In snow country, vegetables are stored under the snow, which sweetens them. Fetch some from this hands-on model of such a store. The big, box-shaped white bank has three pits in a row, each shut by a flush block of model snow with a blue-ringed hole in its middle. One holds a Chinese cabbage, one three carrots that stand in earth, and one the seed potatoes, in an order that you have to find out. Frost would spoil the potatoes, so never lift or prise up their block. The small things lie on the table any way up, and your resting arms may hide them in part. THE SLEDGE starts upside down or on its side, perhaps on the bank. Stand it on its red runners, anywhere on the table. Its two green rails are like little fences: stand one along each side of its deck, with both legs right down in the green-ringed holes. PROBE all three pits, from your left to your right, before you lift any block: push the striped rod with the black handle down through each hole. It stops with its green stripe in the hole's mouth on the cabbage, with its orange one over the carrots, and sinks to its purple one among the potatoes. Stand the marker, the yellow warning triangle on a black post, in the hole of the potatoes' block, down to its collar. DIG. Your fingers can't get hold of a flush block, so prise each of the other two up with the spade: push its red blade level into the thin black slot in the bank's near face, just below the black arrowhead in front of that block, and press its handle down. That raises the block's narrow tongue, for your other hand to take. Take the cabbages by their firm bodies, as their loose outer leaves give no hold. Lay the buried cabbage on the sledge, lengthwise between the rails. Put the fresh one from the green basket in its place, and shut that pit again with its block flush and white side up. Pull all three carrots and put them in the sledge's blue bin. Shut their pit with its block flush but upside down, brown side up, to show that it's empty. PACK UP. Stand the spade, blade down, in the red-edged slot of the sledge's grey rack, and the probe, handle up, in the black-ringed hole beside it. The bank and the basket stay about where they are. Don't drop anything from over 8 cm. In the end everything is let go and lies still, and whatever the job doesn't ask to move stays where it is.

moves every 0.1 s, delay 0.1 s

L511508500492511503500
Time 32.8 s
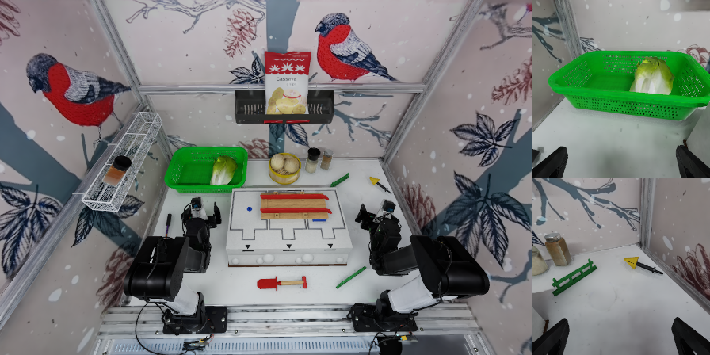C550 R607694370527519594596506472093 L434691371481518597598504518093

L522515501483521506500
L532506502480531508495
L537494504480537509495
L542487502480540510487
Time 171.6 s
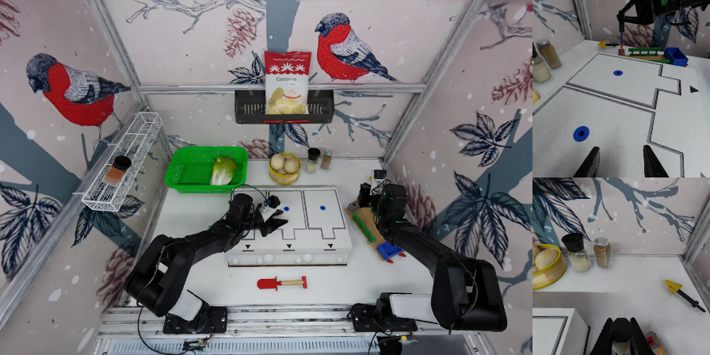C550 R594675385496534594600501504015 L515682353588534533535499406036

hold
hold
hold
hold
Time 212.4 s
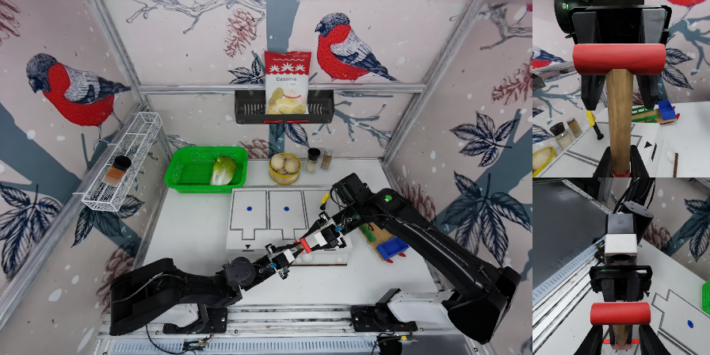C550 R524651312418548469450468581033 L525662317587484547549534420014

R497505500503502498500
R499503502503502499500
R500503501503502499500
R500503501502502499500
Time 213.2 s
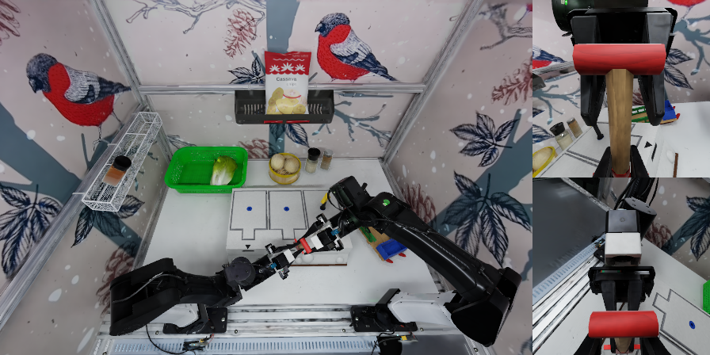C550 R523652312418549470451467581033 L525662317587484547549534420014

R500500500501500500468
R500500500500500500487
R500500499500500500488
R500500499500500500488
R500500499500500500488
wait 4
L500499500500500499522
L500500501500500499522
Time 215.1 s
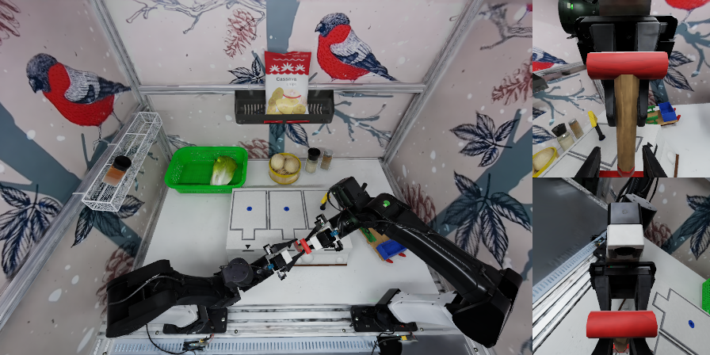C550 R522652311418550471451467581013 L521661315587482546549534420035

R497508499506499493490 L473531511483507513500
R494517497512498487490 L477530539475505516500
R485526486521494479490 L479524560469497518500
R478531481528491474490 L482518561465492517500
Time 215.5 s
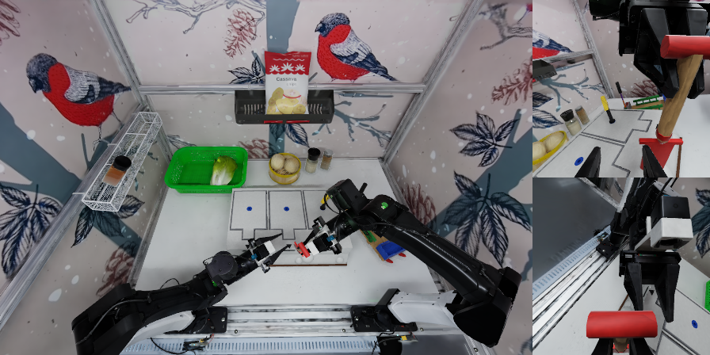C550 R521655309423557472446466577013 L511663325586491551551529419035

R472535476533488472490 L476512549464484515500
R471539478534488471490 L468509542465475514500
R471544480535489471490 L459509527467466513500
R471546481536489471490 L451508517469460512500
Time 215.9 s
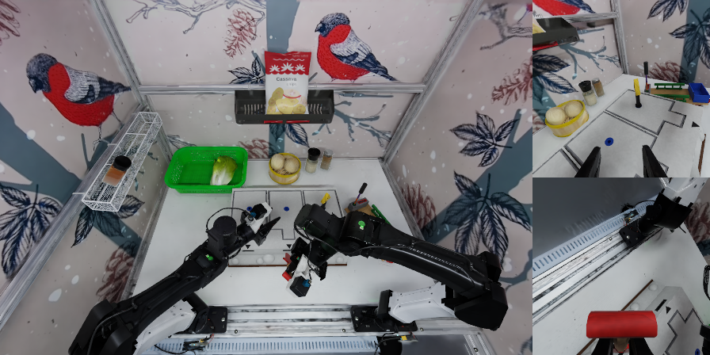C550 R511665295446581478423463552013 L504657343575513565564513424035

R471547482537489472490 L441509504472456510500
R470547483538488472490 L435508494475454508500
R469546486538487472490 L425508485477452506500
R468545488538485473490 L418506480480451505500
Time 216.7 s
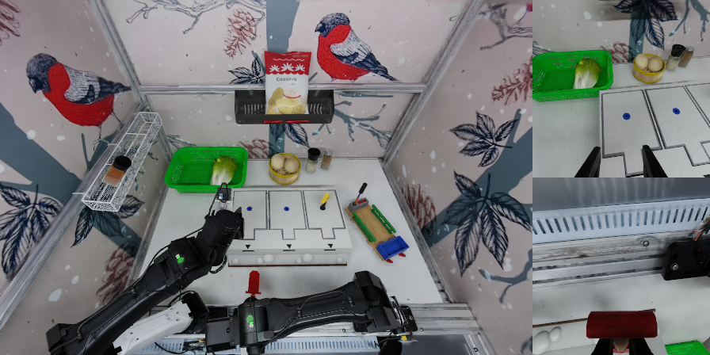C550 R485695274492596526400492502013 L471647339507544589600498493035

R496509541512495492490 L427500469493464504500
R499502542508497495490 L437499472495470504500
R501501536506499496490 L454499479496478504500
R503502528505499496490 L467500485497484504500
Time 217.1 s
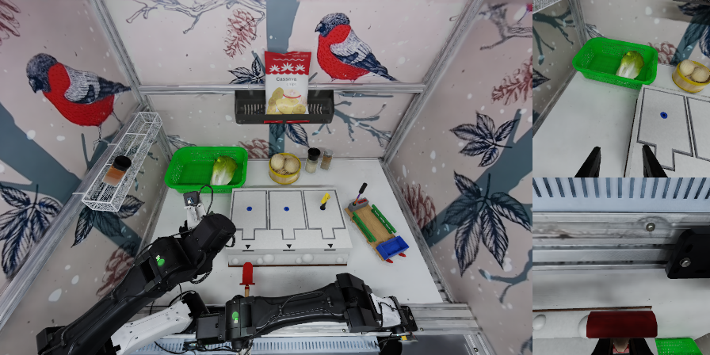C550 R483699284497594534400497498013 L452644331480549585596494526035

R502502518504499497490 L478502490497490505500
R502502510504498497490 L484502493498493505500
R502502507504498497490 L487502494499496505500
R502502506504498498490 L489501496499497505500
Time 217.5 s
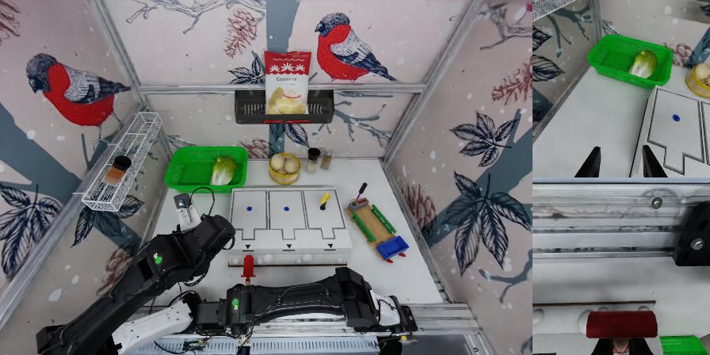C550 R483699288498594534400498499013 L448644329473550582594494534035

R502502506504498498490 L490501496499497505500
R502502506504498498490 L490501496499497505500
R502501506503499498490 L492500496499498505500
R502501504503499498490 L494500498499498504500
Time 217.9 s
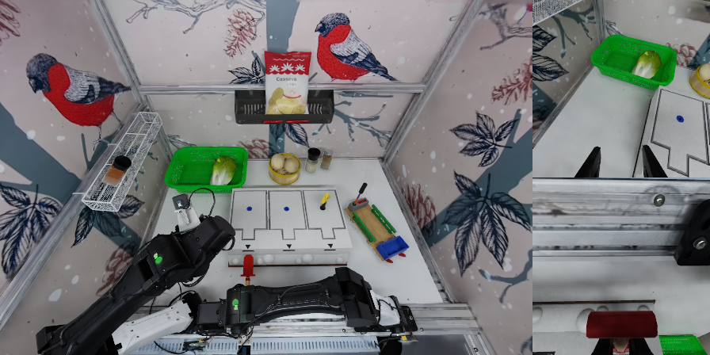C550 R483699289498593536400499498013 L447644328471550582593496536035

R502502503 L497500499
R502502502
R502503501
R502503500
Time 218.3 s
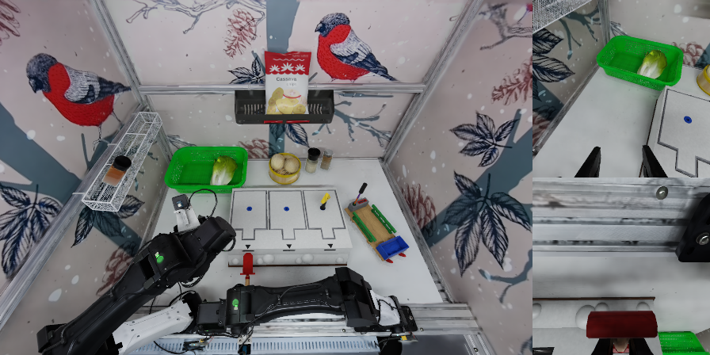C550 R483699290498592538400499497013 L446644328468550581593500537035

R502503499
R502503499
R502503500
R501503500
R501502499
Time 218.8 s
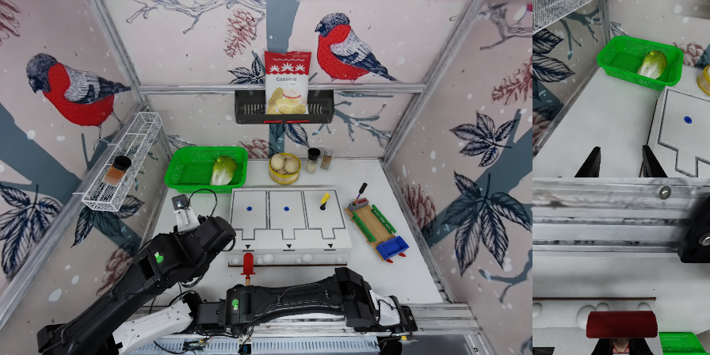C550 R483699290499592538400500497013 L445644328468550581593500537035

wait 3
R499500502499501501490
R497500505
R497500506499502501490
R496500505
R496499504
R495497501
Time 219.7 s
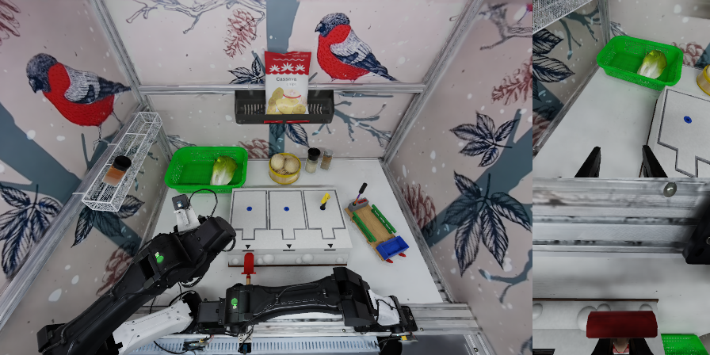C550 R483701291500592538400501498013 L446644328468550581593500537035

R495496500
R495496500
R495496500
R495496499
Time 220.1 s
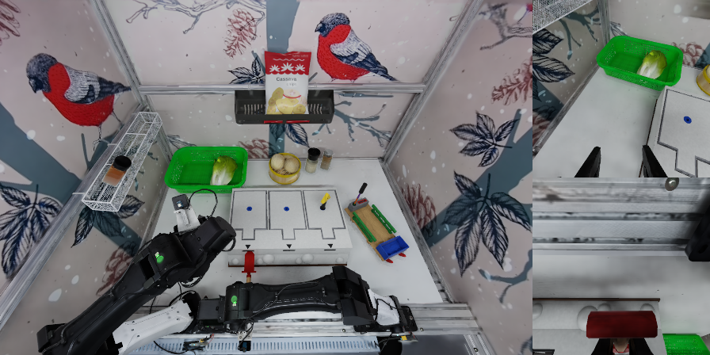C550 R483700292500592538400501499013 L446644328468549581593499537035

R497498499
hold
hold
hold
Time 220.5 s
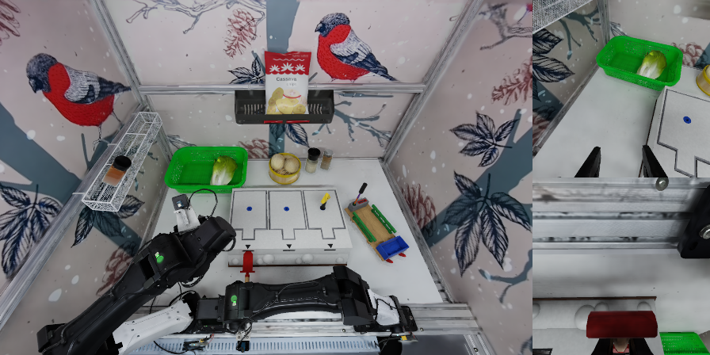C550 R482700291499593538400499499013 L446644328468549581593499537035

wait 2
R500500501
R499499503500501501490
R499499503
R499500503
R499501503500501500490
R498503502
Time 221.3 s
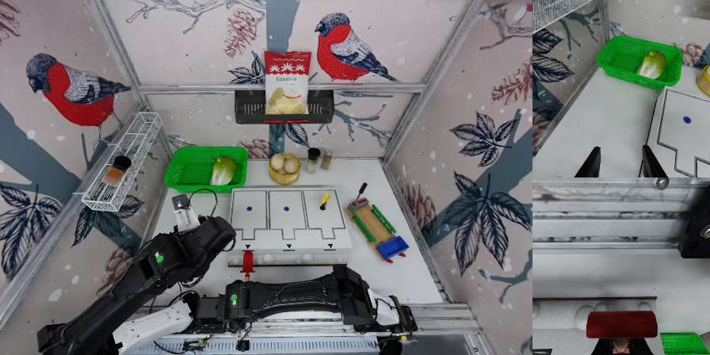C550 R482700292499593537400500499013 L446644328468549581593499537035

R498504501
R498504501
R498504501500501500490
R498505501
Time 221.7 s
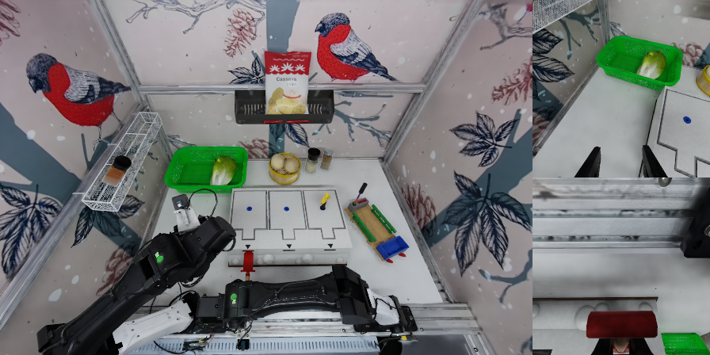C550 R482700292500593538400500499013 L446644328468549581593499537035

R497505501
R498504501
R497502501
R498500501
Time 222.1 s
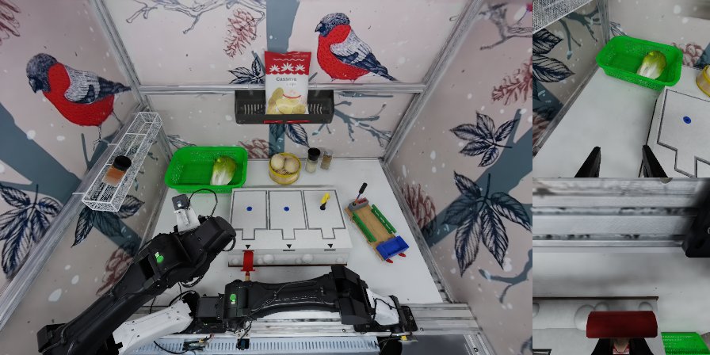C550 R482701293500592539400501499013 L446644328468549581593499537035

R498499501
R498498501499501501490
R498497501
R498497502500501502490
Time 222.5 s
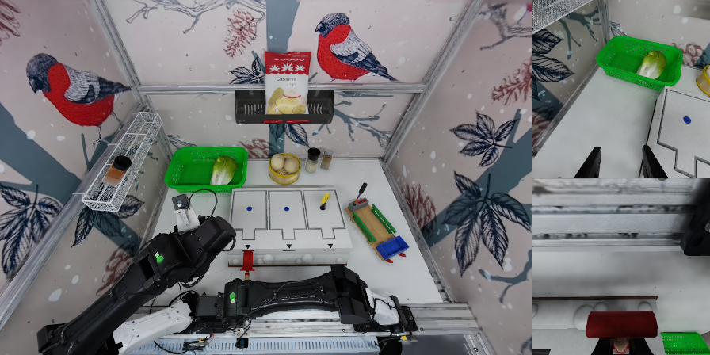C550 R482700293500592538400500500013 L446644328468549581593499537035

R499497504500500501490
R499499506500499500490
R500499508500498500490
R500500509
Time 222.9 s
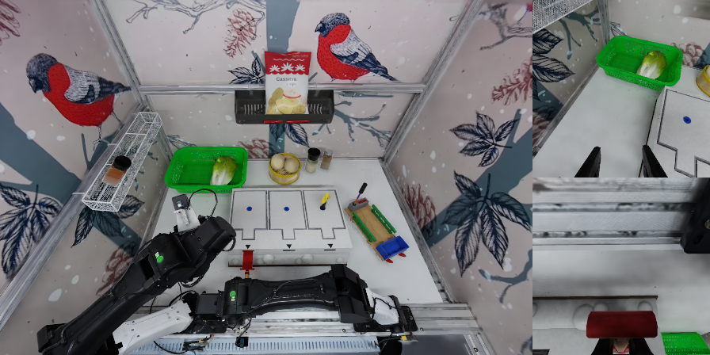C550 R482700294500593538400500500013 L446644328468549581593499537035

R500500509
R500500509
R500499507
R500498507
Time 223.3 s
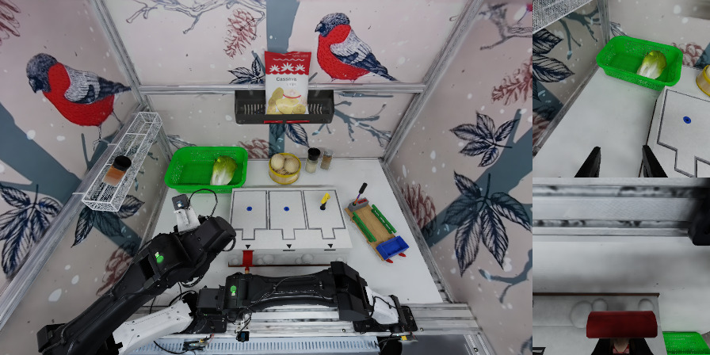C550 R482701297500592539400501498013 L446644328468549581593499537035

R500498507
R500498506
R500498507
R500498507
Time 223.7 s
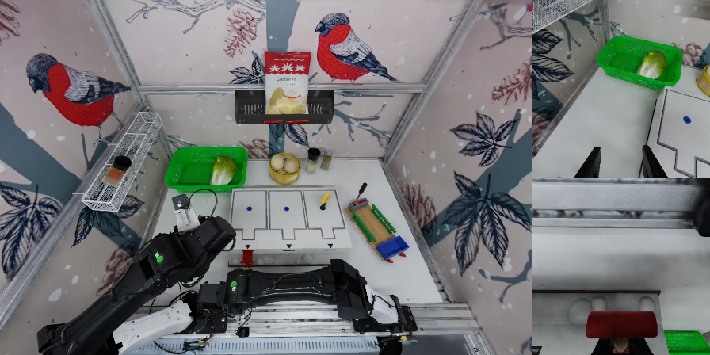C550 R482701300500592539400501498013 L446644328468549581593499537035

R500498506
R500498506
R500497507
R500498506
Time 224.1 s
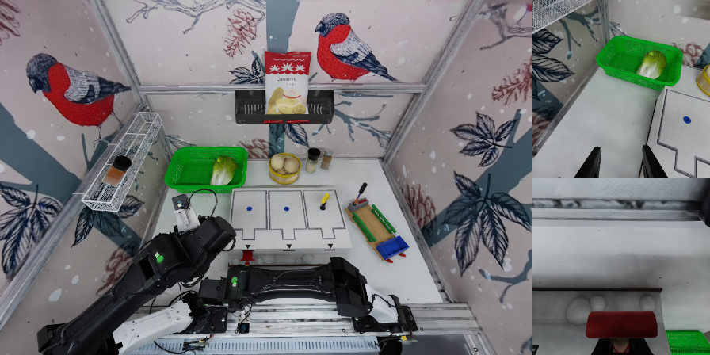C550 R482701302500592539400501498013 L446644328468549581593499537035

R500497507
R500497508
R500497507
R500498509
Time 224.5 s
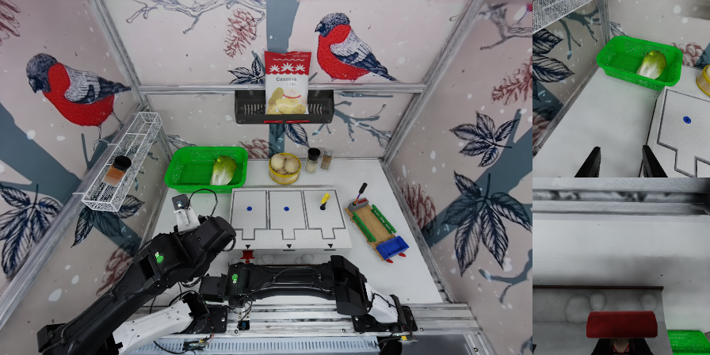C550 R482701304501592540400502498013 L446644328468549581593499537035

R500498509
R500498508
R500498508
R500498509
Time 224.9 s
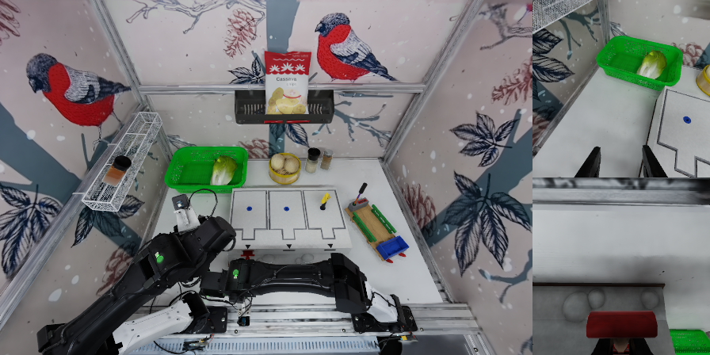C550 R482701306500592540400501498013 L446644328468549581593499537035

R500498508
R500498507
R500498504
R500498502
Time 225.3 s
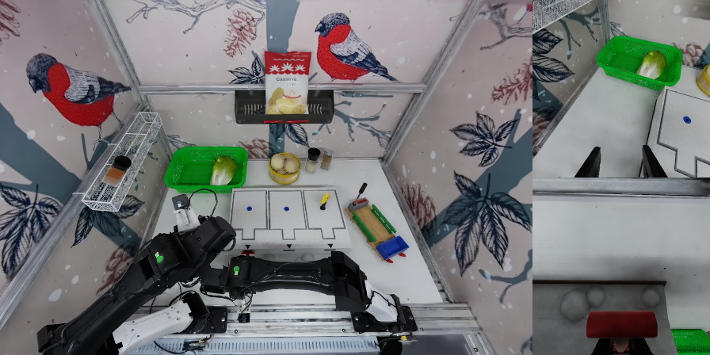C550 R482701308500592540400501498013 L446644328468549581593499537035

R500498502
R500498502
R500498501
R500498501
R500498499
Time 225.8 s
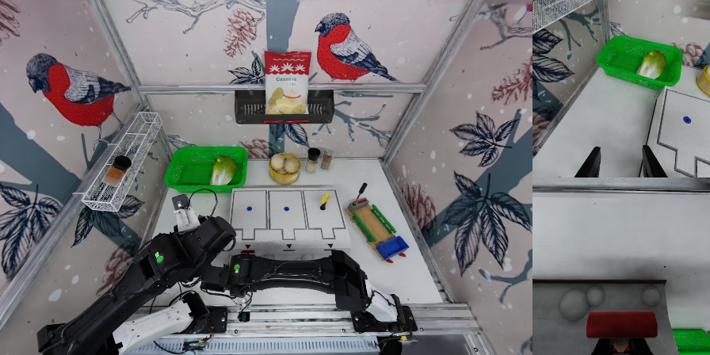C550 R482701309500592539400501498013 L446644328468549581593499537035

R501498498
R501498497
R501498498
R500498497
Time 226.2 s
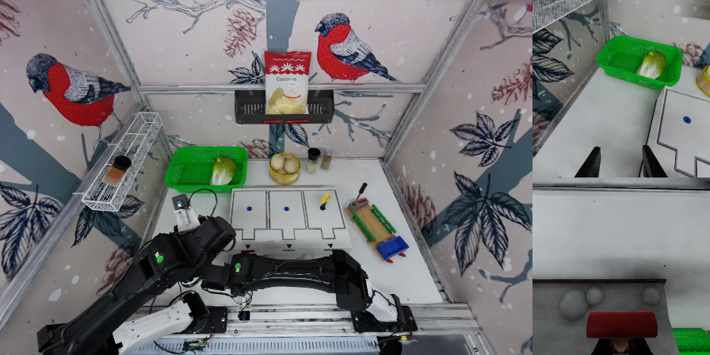C550 R482701309499592539400500498013 L446644328468549581593499537035

R500498498
R501499498
R501498499
R501499499
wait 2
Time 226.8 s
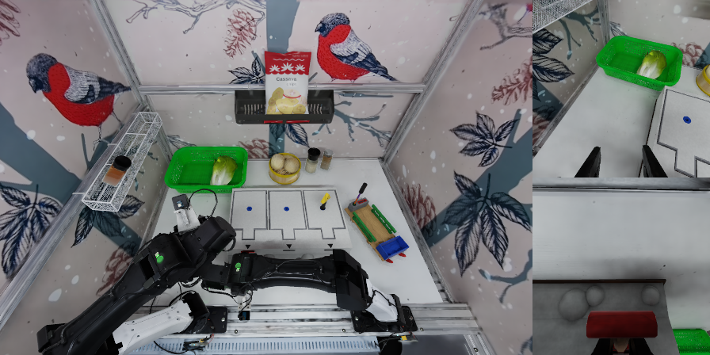C550 R482700309499592538400500498013 L446644328468549581593499537035

hold
R498501503510501501490 L509507501497503498500
R495503506518502503490 L519513501494506496500
R495507507524502503490 L535525502489511494508
R494509507527502503490 L547534503485515494508
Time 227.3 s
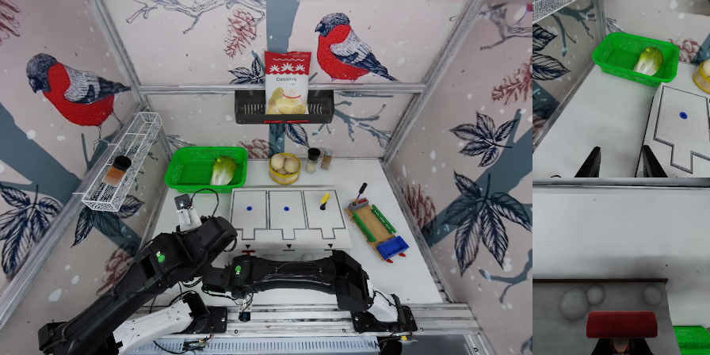C550 R482702309499589546400500498013 L450646328474554580595498532038

R496510504523501502490 L557543503483517494515
R498512503520500500490 L563548502481519495511
R498509505516500500490 L564549502482519495516
R498506507512501500490 L563547503484518494510
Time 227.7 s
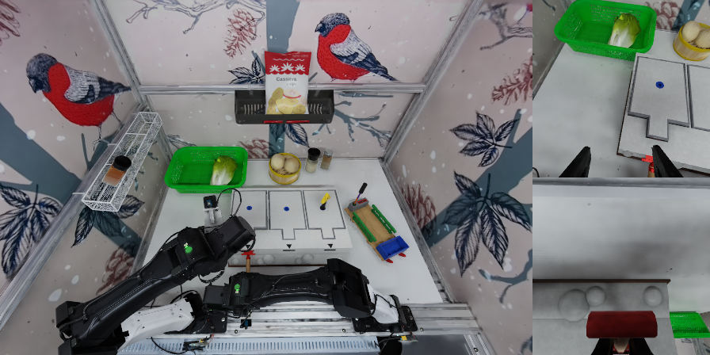C550 R482705308499582557400500497013 L465657329487567573598499518054

R498504508510501500490 L553545504488516495507
R498504508509501500490 L545542506492514495500
R498504508509501500490 L528536511497510497500
R498503508509501499490 L516533516499506498500
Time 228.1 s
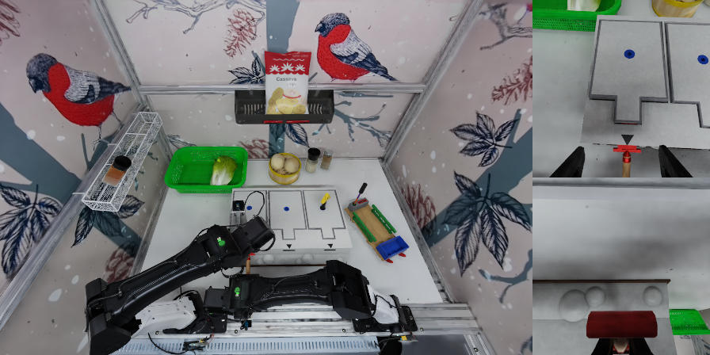C550 R482705308498581559400499498013 L480672331498577564600499504063

R498503507508501499490 L504527516500502500500
R499502506507500499490 L497523515499499501500
R498500505504500500490 L497515510
R498499504 L498509505
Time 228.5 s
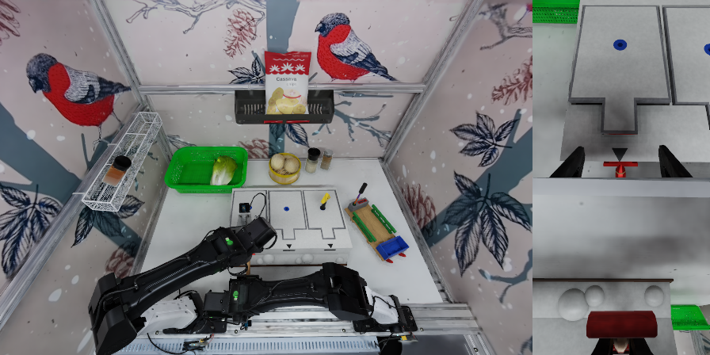C550 R482706309499577564400501498013 L482680334499578562600499502063

R498499503 L498506502
R498498502 L497505502
R498498501 L497505501
R498498500 L496505501
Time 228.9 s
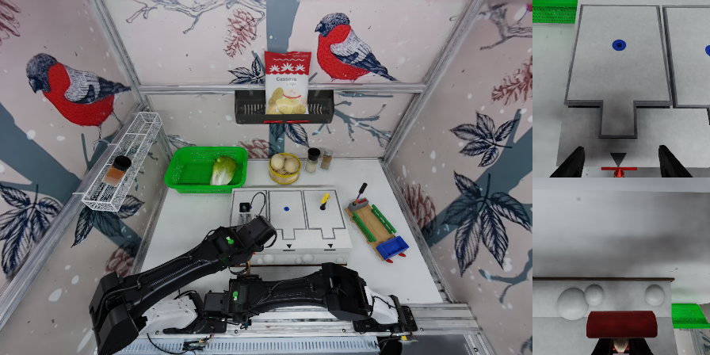C550 R482706309499576565400501498013 L482681335500578563600499502063

R498499500 L497505501
L497503501
hold
hold
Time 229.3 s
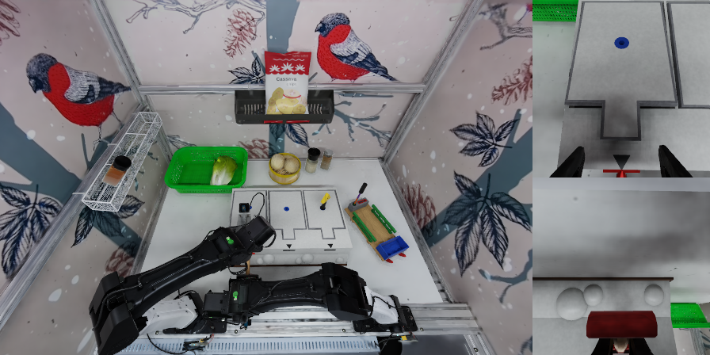C550 R482706309499576565400500498013 L481682335499578562600500502063

hold
hold
L502506507503501499500
L505511515505502497500
L503516517504502498500
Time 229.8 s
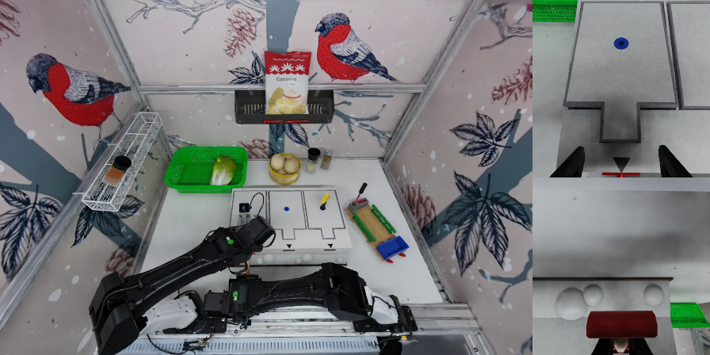C550 R482706309499576565400500498013 L481684336499578563600500502063

L504514517503501498500
L504511514501501499500
L502511510500500500500
L502506506
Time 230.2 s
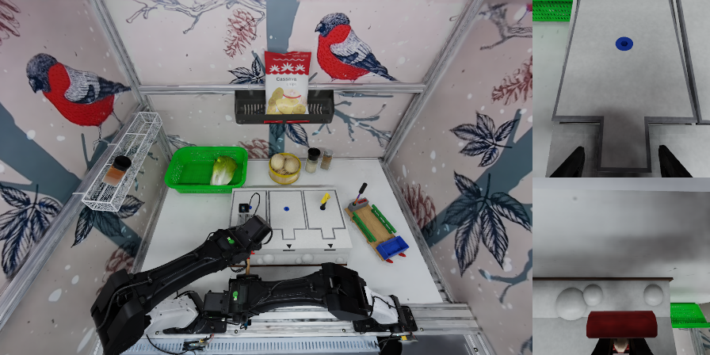C550 R482706309499576565400500498013 L480689340499577564600500502063

L502503503
L502501501
L502501501
hold
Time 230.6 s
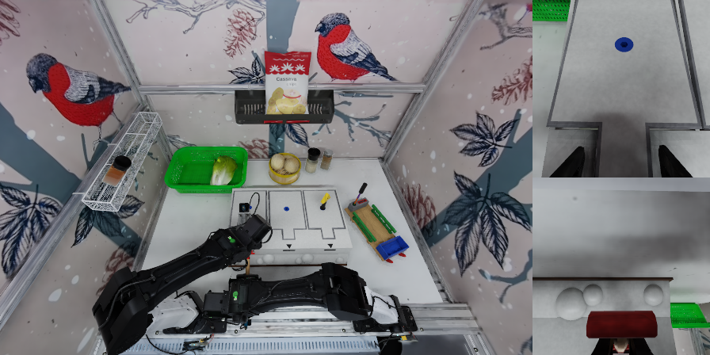C550 R482706309499576565400500498013 L480690341499577564600500502063

hold
hold
L501501500500500500460
L500500500500500500460
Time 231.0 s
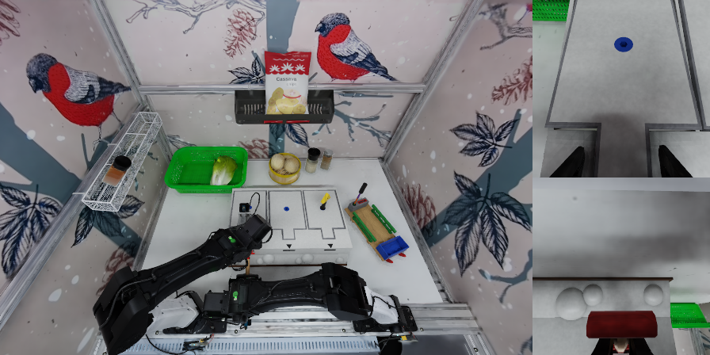C550 R482706309499576565400500498013 L481691341500577564600499502046

L500500500500501500460
L499500500500500501460
L499500500500500501460
hold
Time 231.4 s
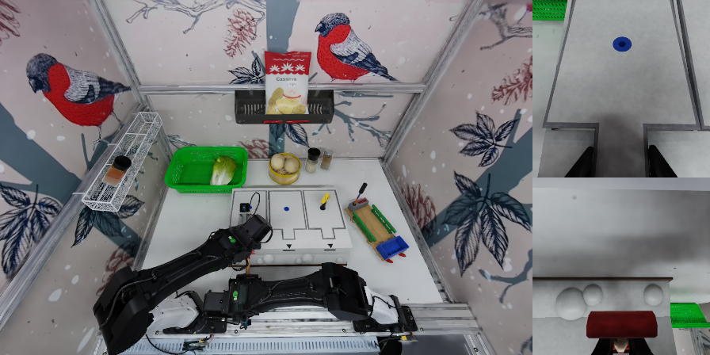C550 R482706309499576565400500498013 L481691341500577564600499502046

hold
R502500492495500499490
R504500484491501499490
R505500478487501498490
R506500472485501498490
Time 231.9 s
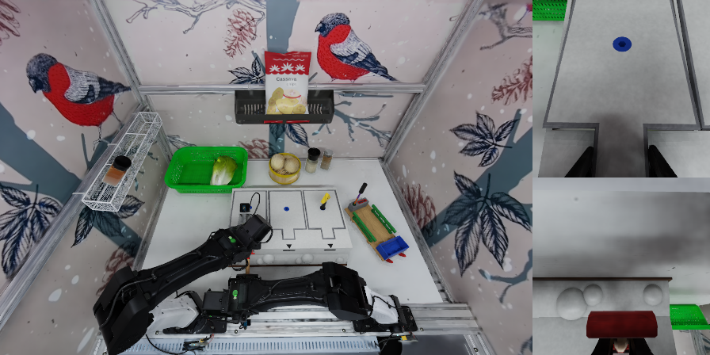C550 R482706308499579562400500498013 L481691341500577563600499501046

R507498466484501498490
R508496461483501498490
R508494457484501498490 L497495498499500502490
R507492455485501499490 L495491495497500503490
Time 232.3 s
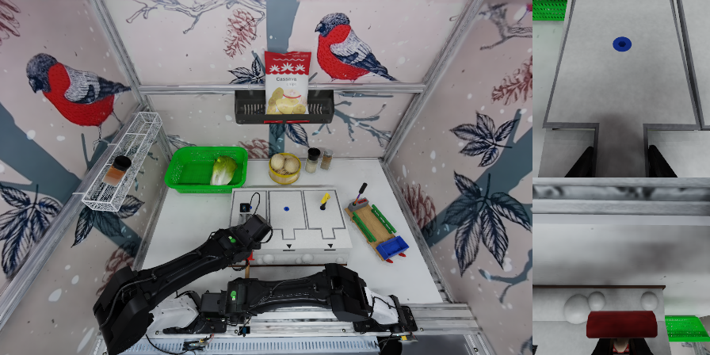C550 R482705302500585553400501498013 L481691341500577563600499501046

R507492455486501499490 L498478496497504502490
R506491455488501499490 L501466498498507501490
R504492460489502500490 L491462514502513496490
R505494467491503500490 L481462529505519490490
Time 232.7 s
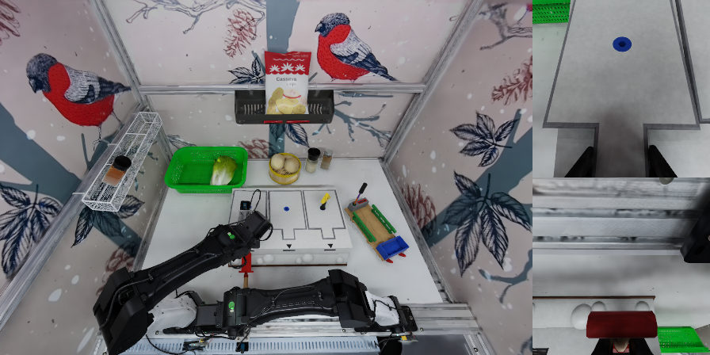C550 R481701291498590543400499497013 L479687341499580560600503498046

R515501478490512501490 L465471538510522487490
R525504486489520503490 L456480547515522488490
R541502491486531505490 L456493536518525490490
R551495494484539508490 L457494532521527491490
